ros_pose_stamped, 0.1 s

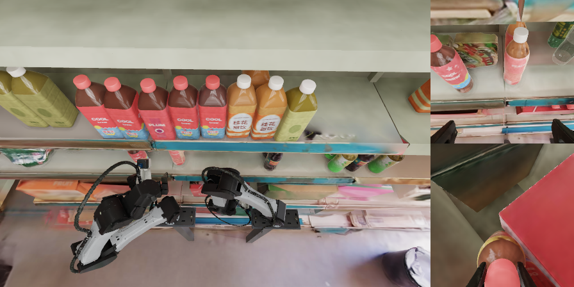R 191 -104 235, 82 -44 -37, 0 64 -77, 31. L 106 270 560, 84 -3 -54, -2 -100 2, 93. Camera -185 31 1297, 51 1 -86, 2 -100 0
right_pose: {position: {x: 0.1907, y: -0.1041, z: 0.2349}, orientation: {x: -0.196, y: 0.803, z: -0.378, w: 0.418}}
right_gripper: {position: 0.0312}
left_pose: {position: {x: 0.1061, y: 0.2700, z: 0.5597}, orientation: {x: 0.878, y: -0.007, z: 0.478, w: 0.014}}
left_gripper: {position: 0.0932}

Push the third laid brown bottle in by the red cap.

right_pose: {position: {x: 0.1906, y: -0.1039, z: 0.2340}, orientation: {x: -0.197, y: 0.805, z: -0.377, w: 0.415}}
right_gripper: {position: 0.0562}
left_pose: {position: {x: 0.1060, y: 0.2702, z: 0.5597}, orientation: {x: 0.878, y: -0.006, z: 0.478, w: 0.013}}
